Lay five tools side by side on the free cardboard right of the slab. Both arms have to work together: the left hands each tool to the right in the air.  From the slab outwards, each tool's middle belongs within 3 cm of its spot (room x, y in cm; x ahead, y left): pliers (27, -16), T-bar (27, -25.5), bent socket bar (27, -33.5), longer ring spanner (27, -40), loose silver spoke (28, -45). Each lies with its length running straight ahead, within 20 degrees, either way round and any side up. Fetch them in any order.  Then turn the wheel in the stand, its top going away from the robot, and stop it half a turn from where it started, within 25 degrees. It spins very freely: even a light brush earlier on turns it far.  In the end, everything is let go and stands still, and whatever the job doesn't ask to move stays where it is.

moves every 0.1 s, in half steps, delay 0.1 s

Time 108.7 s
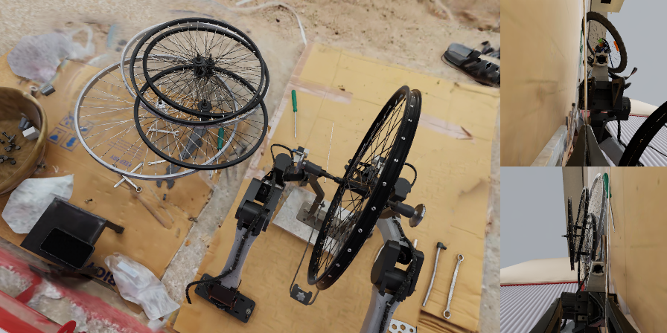C566 R591734360432501573499600498042 L573742352599511507510401508001

R484502513 L530454495513506490499
R474502521 L520452496513504490499
R469502525 L513452501514502492499
R478506520 L511456500514502492499
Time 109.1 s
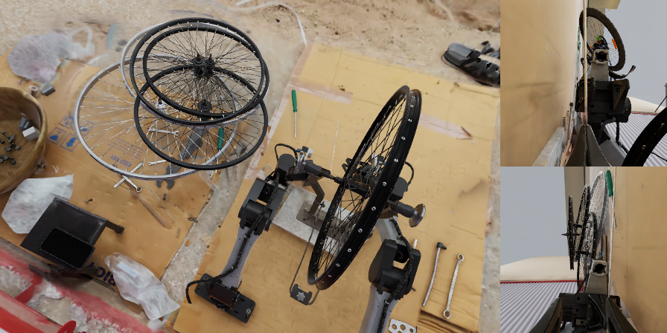C566 R588734361431500572500600500042 L576741352599509505508401508001

R485510517 L511458500512502493499
R496510517496506501500 L511456500514502492499
R498512516494506502500 L511460500512502493499
R493512516494504502500 L508466499510502494499
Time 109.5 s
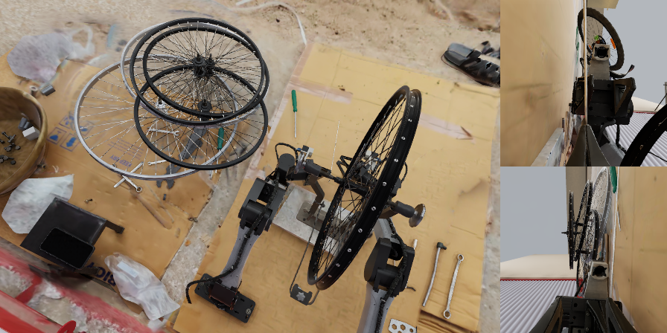C566 R584734364430499572501600502042 L577740352600507505507400506001

R491512514493504503500 L506472498507500497499
R489512515493504503500 L502480499
R491512514493504503500 L500482500
R498512512493504503500 L500482500
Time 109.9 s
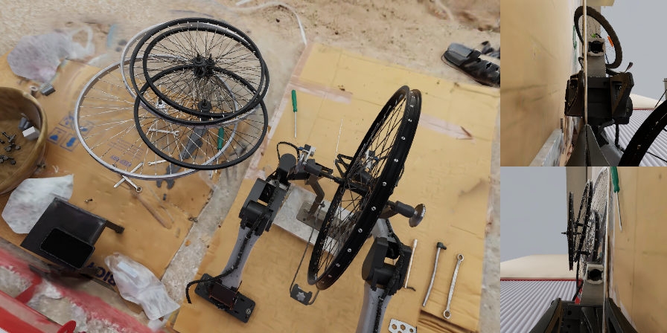C566 R581734365430499572501600502042 L578738352600506505506400503001

R503512507493504503500 L500484500
R507512506493504503500 L499490498
R509510505494504502500
R509510505494504502500 L499506498
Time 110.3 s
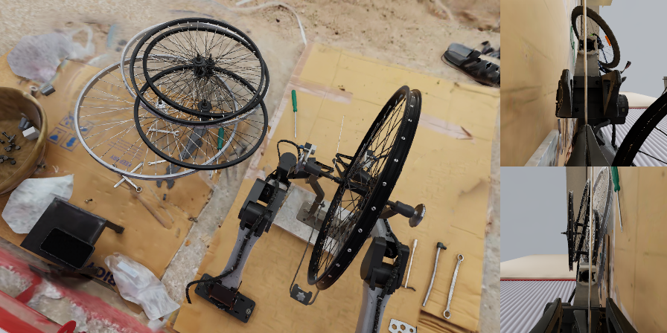C566 R580734366430499572501600502042 L578735352600505505505400501001

R508510503493504503500 L499510498
R507510502494504500500 L499510498
R505506502 L499510498
R504504500 L499508498
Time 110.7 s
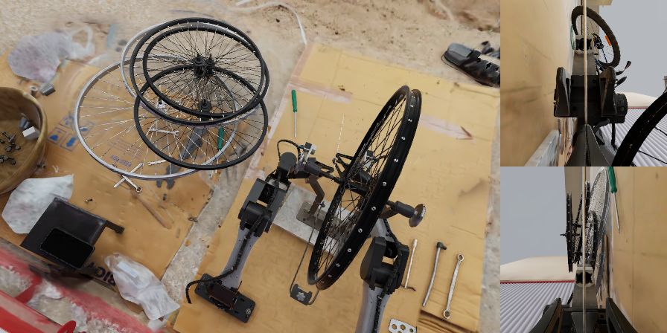C566 R581736367431500572500600500042 L578735352600505505505400501001

L499506498
L500504500
hold
hold
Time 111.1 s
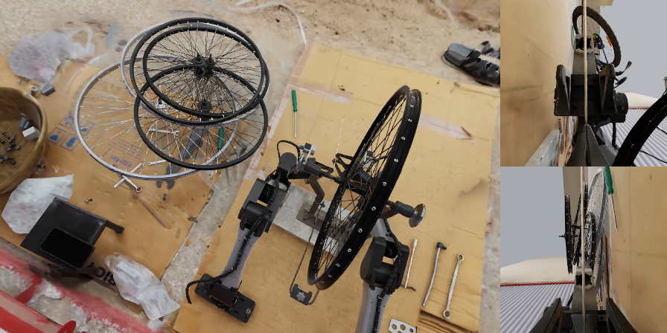C566 R581736367431501573500600498042 L578736352600506505506400502001

hold
hold
hold
R499496498
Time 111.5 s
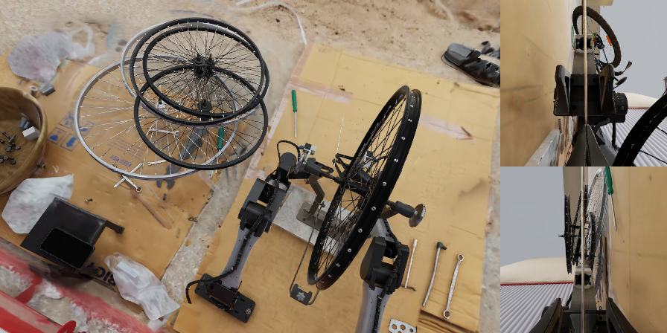C566 R581737367431501573500600499042 L578736352600506505506400502001

R500494500
R500492500
R500490500
R500492500
R500492500503500501460
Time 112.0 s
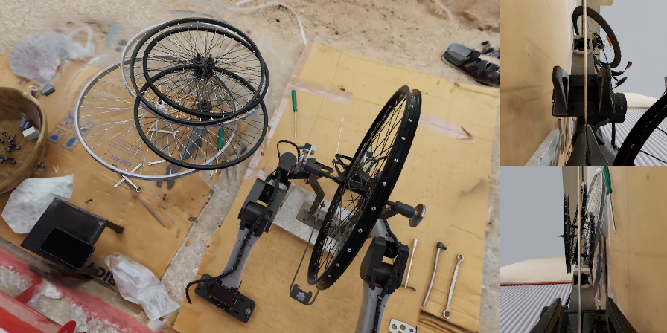C566 R581737367431501573500600498042 L578736352600506505506400502001

R500492500503500501460
R500492500503500501479
R500494500
R500494500
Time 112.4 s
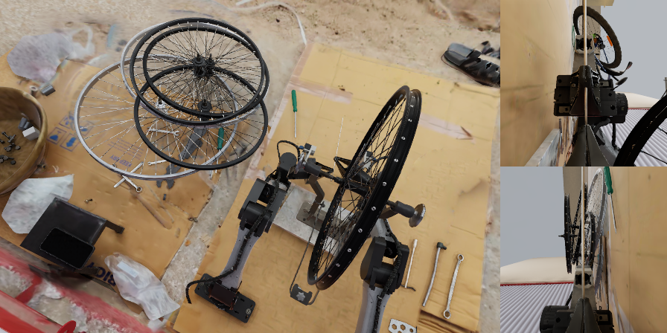C566 R581737367431501573500600498001 L578736352600506505506400502001

R500494500
R500494500 L500500500499500498526
R500496500 L500500500499500498526
L500500500499502498518
hold
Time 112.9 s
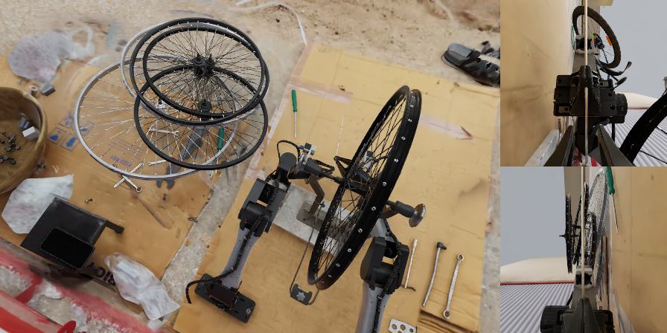C566 R581736367432500573500600500001 L578736352600505505505400502026

hold
L498506501
R527500487497502497499 L478506504503500501500
R554498474497502493499 L455504507504500500500
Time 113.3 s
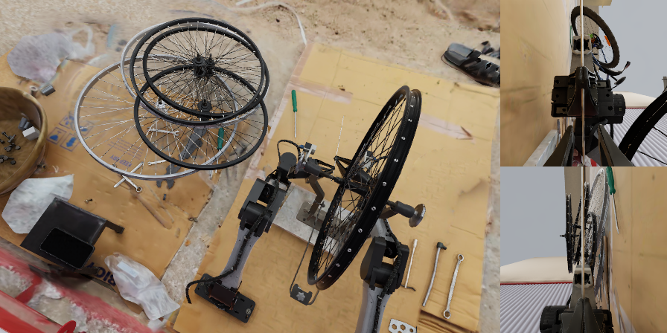C566 R581736367432500573500600499001 L578735352600505505505400501026

R574492464498504490499 L438502507509502501500
R570476470503504490499 L442502506509500501500
R573464471505504485499 L456492498517502500500
R566464472503502481499 L474480489525504499500
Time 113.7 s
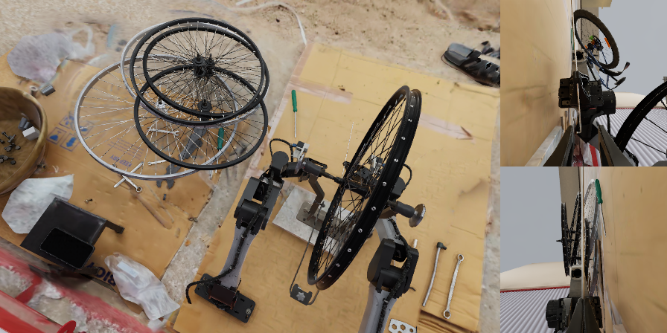C566 R594738362436504577502600496001 L569736355600505507505400500026

R571470468500502478499 L480470482534506499500
R552478473500498483499 L483470485530506499500
R559486464499500481499 L483460485533504498500
R563492458496502480499 L480456487539504495500
